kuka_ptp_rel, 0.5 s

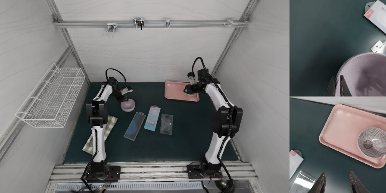R joints 0 114 106 -51 -16 -11, 504 -270 183, 51 26 -82, 29 -95 -13, 39. L joints -1 136 118 -60 34 60, 505 196 76, 16 -56 -81, -92 -39 9, 7. Camera -125 60 886, 63 -1 -77, -1 -100 0

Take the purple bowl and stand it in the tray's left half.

R: PTP_REL {A1 6.72, A2 -3.50, A3 -6.70, A4 3.11, A5 -2.65, A6 -6.42}
R: GRIP(39.4)
L: PTP_REL {A1 -2.93, A2 -0.61, A3 -0.41, A4 -1.05, A5 0.34, A6 1.20}
L: GRIP(0.0)
